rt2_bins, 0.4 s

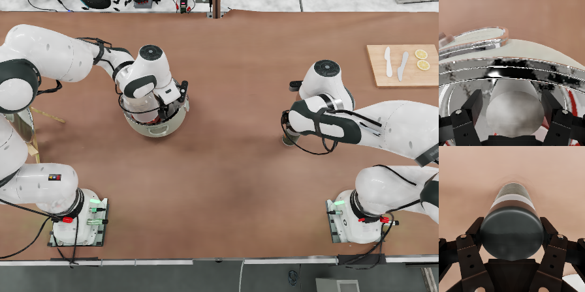R 291 -300 138, 0 0 -100, 9 -100 0, 66. L 391 204 73, -1 0 -100, -99 16 1, 74. Camera -223 -5 1148, 39 0 -92, 0 -100 0

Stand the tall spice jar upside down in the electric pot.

0 128 128 131 128 128 128 179 128 128 130 128 128 128 39
